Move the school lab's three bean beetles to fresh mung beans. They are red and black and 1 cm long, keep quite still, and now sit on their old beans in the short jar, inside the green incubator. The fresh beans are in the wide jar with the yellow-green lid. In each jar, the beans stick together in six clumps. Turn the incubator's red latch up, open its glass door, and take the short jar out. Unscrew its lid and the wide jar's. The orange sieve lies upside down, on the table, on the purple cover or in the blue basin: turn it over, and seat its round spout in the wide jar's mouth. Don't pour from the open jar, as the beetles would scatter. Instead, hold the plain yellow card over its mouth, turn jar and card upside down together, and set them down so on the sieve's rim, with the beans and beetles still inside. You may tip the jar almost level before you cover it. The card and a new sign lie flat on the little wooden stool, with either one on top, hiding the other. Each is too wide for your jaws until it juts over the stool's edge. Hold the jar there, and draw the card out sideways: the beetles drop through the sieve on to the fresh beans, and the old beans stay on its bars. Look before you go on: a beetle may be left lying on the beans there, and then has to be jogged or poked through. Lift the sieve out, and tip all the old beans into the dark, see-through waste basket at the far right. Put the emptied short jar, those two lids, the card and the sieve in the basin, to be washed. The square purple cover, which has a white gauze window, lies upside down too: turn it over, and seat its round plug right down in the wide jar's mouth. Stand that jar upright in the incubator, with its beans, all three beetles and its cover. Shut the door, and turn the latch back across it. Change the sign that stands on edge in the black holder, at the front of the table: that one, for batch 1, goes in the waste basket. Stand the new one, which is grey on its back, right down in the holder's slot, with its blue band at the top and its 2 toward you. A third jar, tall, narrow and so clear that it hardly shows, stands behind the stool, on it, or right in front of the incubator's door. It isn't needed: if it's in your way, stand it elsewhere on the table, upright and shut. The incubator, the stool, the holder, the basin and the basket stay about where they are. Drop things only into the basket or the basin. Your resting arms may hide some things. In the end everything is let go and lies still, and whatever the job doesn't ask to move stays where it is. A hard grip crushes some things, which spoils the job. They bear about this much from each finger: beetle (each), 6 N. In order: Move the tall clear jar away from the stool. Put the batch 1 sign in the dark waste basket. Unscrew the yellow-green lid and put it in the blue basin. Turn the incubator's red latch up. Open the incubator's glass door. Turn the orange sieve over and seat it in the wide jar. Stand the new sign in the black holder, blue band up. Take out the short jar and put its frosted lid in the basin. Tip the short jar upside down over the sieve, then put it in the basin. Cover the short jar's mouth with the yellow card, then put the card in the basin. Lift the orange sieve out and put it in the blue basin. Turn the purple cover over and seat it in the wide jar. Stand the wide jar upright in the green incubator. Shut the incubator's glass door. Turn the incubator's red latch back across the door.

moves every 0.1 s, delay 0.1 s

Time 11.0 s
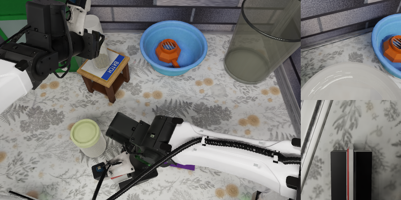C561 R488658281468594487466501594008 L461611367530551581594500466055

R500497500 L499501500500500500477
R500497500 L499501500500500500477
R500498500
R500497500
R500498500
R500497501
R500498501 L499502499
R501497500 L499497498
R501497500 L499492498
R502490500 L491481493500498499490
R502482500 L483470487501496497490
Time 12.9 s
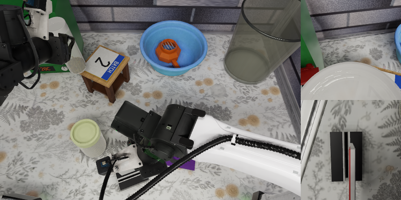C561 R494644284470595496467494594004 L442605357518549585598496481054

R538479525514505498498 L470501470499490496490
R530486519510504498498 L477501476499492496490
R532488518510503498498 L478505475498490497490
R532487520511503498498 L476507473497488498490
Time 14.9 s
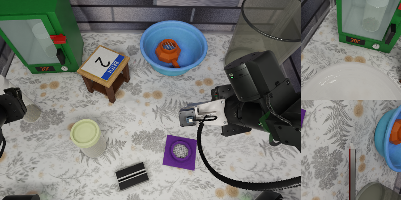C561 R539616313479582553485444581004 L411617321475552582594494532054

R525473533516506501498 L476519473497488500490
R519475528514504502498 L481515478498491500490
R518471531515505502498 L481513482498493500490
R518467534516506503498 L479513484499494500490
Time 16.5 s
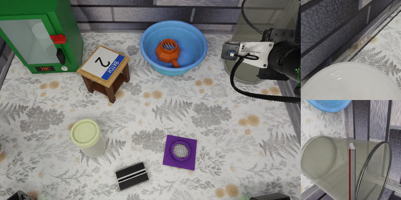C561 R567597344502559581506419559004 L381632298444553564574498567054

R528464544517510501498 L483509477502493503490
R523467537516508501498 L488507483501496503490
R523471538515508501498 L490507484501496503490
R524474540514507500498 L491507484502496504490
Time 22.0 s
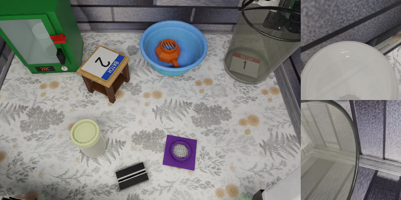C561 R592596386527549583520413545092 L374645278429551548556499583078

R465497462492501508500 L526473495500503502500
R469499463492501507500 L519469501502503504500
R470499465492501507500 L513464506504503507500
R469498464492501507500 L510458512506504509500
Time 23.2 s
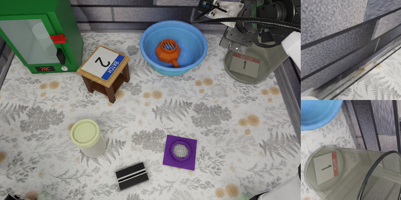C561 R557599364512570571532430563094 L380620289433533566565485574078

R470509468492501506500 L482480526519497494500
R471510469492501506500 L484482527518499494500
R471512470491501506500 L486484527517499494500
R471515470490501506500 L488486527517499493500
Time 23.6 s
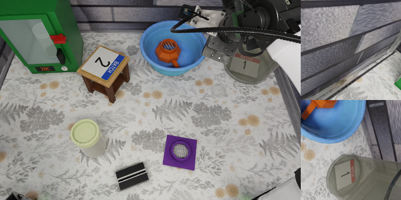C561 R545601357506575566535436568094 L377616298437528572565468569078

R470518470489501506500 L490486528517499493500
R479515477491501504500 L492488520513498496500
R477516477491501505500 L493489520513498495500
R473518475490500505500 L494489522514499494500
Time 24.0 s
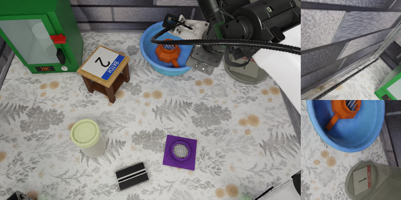C561 R535604350502579562538443572094 L376615307442524578563453562078

R467519472489499506500 L496491527515500492500
R463521470488499506500 L498494530515501490500
R464521470487499506500 L500493530515501490500
R467519471488500506500 L500491529515501491500
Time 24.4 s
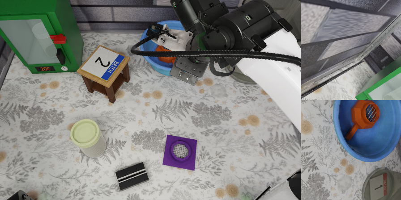C561 R524608343496583556540450577094 L377615316448521583560440553078

R467517470489500506500 L502491528516500490500
R467516470489500506500 L504493528516501489500
R467515470489500506500 L506495528515501489500
R466516471489500506500 L507493527515501489500
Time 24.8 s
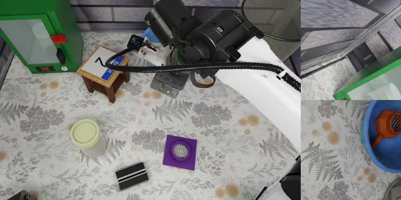C561 R512613336490586549542459581094 L379616326455518587554427543078

R466516471489500506500 L509493527515501489500
R467515471489499506500 L509494525514501489500
R466514472489499506500 L510496524514501488500
R464513473490499507500 L511497523513501487500
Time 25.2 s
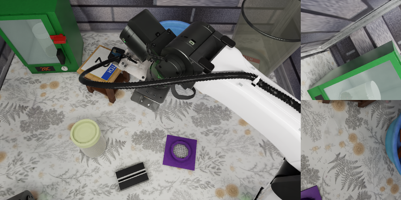C561 R501618328484589542543468585094 L384617335462514591546417532078

R462512474490499507500 L513498523513502487500
R462513473490499507500 L515498522513502487500
R461512473490499508500 L516499521513502486500
R463513473491499507500 L517499520512502486500
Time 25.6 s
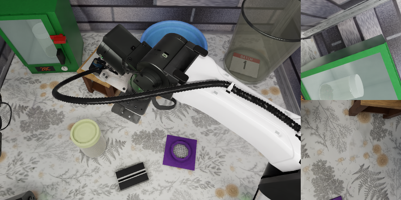C561 R489622321478591535543477587094 L391618343469510595535409521078

R462512473491499507500 L518500518512502486500
R461512474490499507500 L519500517511502486500
R461511475490499508500 L518501516511502486500
R462512474490499507500 L519502515510503486500
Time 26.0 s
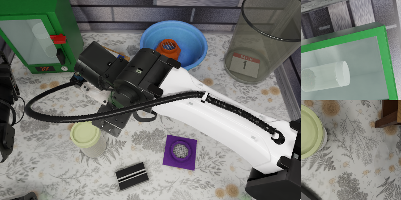C561 R477626314472592527543487589094 L399621350476507597522403512078

R462512473491498507500 L520503514510503485500
R463511474491498507500 L520504513509503486500
R474507481493498505500 L512501508507501490500
R479509486494499504500 L508498509506500492500
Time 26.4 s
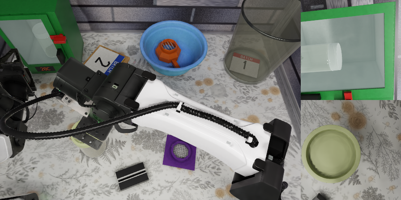C561 R466630306466592520542496591094 L407623354484503599508400505078

R483510490496499503500 L505496510506499494500
R483512490496499503500 L507498513505500494500
R484513490496498502500 L506497514504500495500
R487514490496498501500 L503492513505499496500
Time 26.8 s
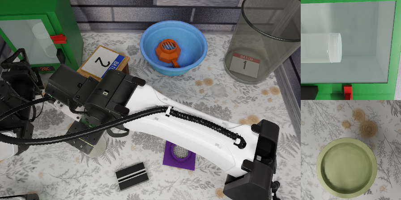C561 R461632305462591518543500591094 L411626357487503599501400503078

R491513492497498500500 L501488511506498498500
R495512495498498498500 L499491509504498499500
R499513497498499497500 L498495508
R501515499498499496500 L497496508501499501500
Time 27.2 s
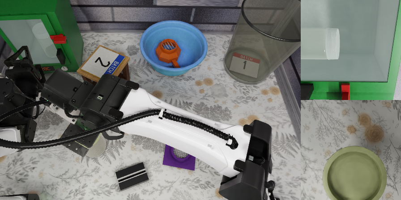C561 R458634304461590517542501591094 L412625359488501599499400501078

R501514500499499497500 L497498509
R502512500499499497500 L497498509
R502510500499499497500 L497499507
R503510498499498497500 L497497506
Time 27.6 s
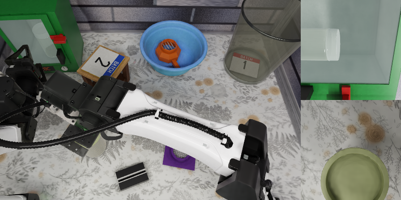C561 R457636304461591517542501591094 L412625360488501599498400501078

R503510498499498497500 L497495505
R503509498499498497500 L497495505
R504509498499499497500 L497495504
R503509497499499497500 L498495504
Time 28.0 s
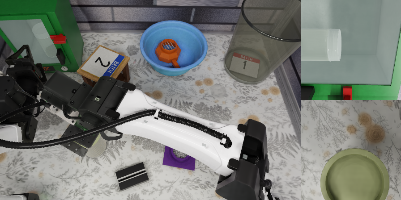C561 R457636304462591517542501591094 L412626361488501599498400501078

R503508498499499497500 L498496502
R502504499 L499498501
R502502499
R502500499
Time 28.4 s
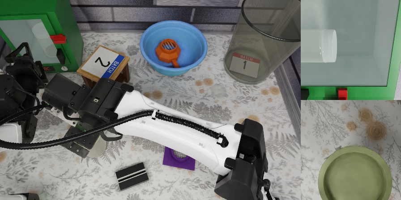C561 R458638304463592516541501591094 L412624362488499599499400499078

R502499499
R502499499
hold
hold
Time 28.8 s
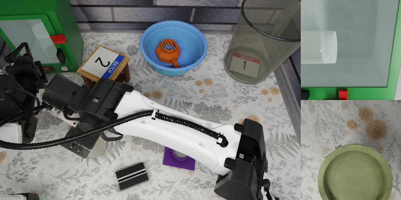C561 R458639304464592516541501591094 L412625362487500599500400499078

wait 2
R499498500
R499498500
R499498500
R499498501
R499498501
R499498501
R499498500
R499498500
R499498500
R496502503500500502500
R494505505
R491512507
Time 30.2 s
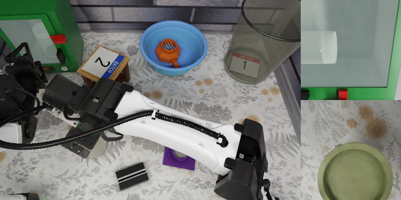C561 R458639304464592516541501591094 L412625362487500599500400499078

R489518508501499502500
R489521508
R492521507
R494521506
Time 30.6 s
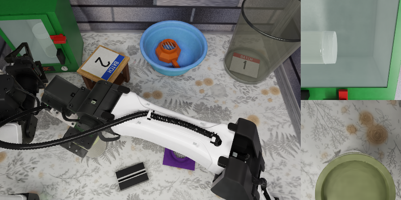C561 R456641305463591516541500591094 L412625362487500599500400499078

R496520505
R496519504
R497518504
R497517502499500499500
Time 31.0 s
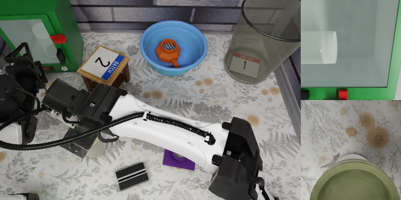C561 R454645306462591517541500591094 L412625362487500599500400499078

R498518500499500498500
R499516500
R500513500
R500510500
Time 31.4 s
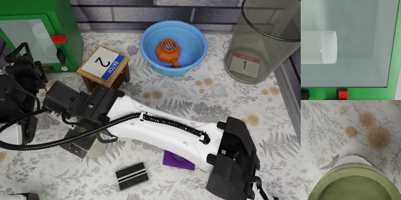C561 R454647306463591516541500591094 L412625362487500599500400499078

R500509500
R500509500
R500509500
R500509500
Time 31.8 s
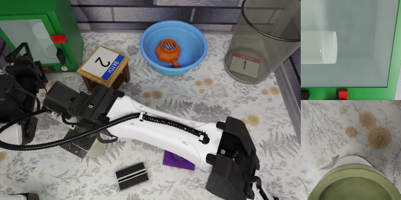C561 R454647306463591516541500591094 L412625362487500599500400499078

R500507500
R500504500
hold
hold
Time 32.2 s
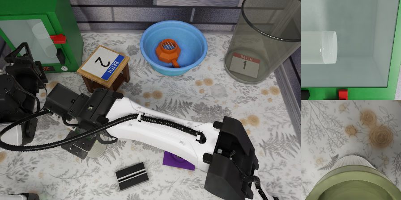C561 R454650306464592516541500591094 L412625362487500599500400499078

hold
R500500500500500500460 L500501500500500500463
R500499499500500500460 L500500500500500500463
R501500499500500500471 L500500500500500500478
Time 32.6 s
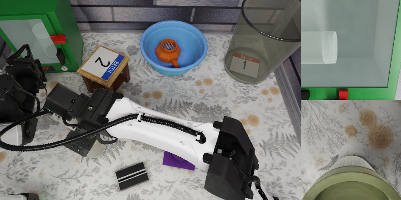C561 R454649306464592516541500591081 L412625362487500599500400500063

R500499500500500500471
R501500500500500500471
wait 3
R501495499
R501490499
R503477502501501502490
R505464504501502503490
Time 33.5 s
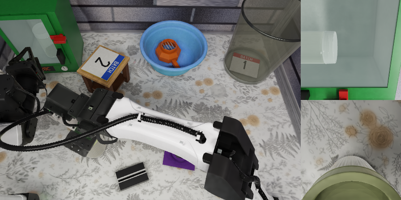C561 R454650306464592516541500591081 L412625362487500599500400500041

R517460511502505504490
R527457519503508505490
R526464517502507505490
R530466519503508505490
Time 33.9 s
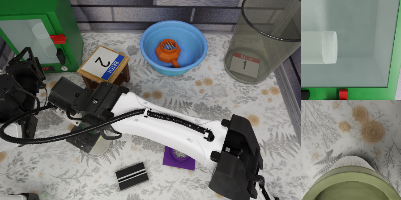C561 R458646309465592517544500590081 L412625362487500599500400500041

R530469520503509506490
R534473521503509505490
R535471524504510506490
R535469525505510507490
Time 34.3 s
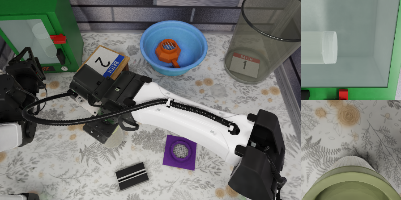C561 R470644314468593519551500586081 L412625362487500599500400500041

R534470524505509506490
R535470524505509506490
R535472524504508506490
R535474523504508505490 L500499501
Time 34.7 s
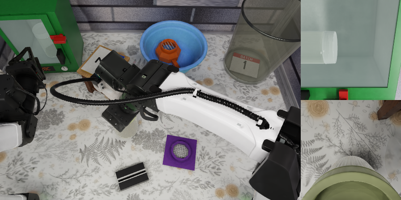C561 R482641321469592523560500580081 L412625362487500599500400500041

R535476523505507505490 L504499502500499500500
R535477522505507505490 L508500503
R533479520505506505490 L510499504501498500500
R533480522505507505490 L513499506
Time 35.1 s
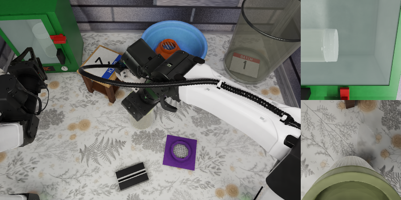C561 R495640328472592526568500573081 L413625362487500599500400500041

R533482523506507505490 L515497507502497500500
R531483521506506504490 L515494507503497500500
R532484521506506504490 L516492507504498500500
R532483522506506504490 L516492508504497500500
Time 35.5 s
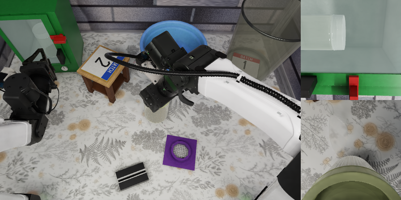C561 R507641335475592529575500566081 L419628364487503599500400503041

R530483521506506504490 L516492508504498500500
R532483522506506504490 L516492509504498500500
R532484523506506504490 L515493509504498500500
R531484521506506503490 L513493509504498500500
